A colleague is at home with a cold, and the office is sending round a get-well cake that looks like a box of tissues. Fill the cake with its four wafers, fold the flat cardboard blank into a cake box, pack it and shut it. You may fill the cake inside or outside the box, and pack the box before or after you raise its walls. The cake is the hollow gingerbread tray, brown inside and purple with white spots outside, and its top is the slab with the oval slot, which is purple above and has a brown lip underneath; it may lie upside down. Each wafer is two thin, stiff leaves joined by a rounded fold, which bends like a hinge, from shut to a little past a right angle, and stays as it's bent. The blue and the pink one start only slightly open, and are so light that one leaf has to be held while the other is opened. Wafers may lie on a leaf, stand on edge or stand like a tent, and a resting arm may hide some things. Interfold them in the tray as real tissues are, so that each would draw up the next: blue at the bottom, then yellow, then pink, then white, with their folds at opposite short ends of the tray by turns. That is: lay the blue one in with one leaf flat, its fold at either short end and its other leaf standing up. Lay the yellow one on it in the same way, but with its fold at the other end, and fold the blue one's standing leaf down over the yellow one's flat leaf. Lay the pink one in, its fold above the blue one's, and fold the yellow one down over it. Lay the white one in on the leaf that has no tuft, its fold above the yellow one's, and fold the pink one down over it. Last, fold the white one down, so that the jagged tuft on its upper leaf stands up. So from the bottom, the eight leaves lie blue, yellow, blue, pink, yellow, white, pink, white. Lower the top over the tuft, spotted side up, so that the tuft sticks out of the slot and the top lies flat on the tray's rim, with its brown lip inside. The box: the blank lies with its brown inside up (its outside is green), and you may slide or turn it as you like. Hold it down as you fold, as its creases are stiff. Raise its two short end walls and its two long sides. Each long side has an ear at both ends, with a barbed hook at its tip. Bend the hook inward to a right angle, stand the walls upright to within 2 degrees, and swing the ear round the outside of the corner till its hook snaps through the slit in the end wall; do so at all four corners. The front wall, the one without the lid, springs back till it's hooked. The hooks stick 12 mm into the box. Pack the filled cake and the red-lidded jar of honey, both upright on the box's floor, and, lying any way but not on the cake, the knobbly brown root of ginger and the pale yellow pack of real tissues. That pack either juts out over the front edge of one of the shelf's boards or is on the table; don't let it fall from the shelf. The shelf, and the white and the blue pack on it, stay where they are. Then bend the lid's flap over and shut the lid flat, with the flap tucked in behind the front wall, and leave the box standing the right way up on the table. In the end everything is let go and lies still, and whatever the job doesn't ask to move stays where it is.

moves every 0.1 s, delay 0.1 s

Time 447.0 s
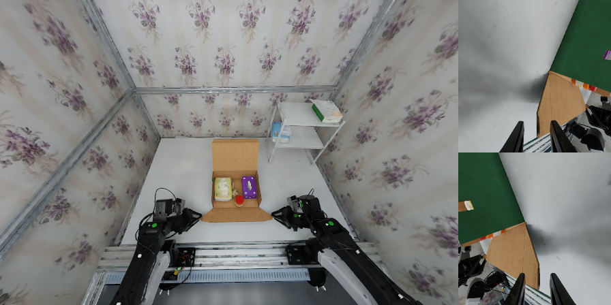C550 R555686307437570533559571462027 L465687306561569538558428538028

R503500504500503499500
R503500504500503499500
R503500503
R503500503
R503500503
R503500503
R503500503
R503500503500503499491 L500499500500500500491
R502500503500502499491 L500499500500500500491
R503500503500503499484 L500499500500500500484
R503500503500503499486 L500499500500500500486
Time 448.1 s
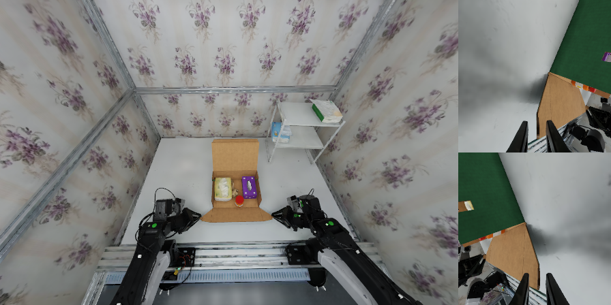C550 R555685307437570533559571462013 L464686306561569539558428538013

R503500503500503499490 L500499500500500500490
R503500503
R503500503
R503500503
R502500503
R501499502
R501499502
R501498503499499495497 L501498501498502504498
R501497504498497491498 L501497502497505508498
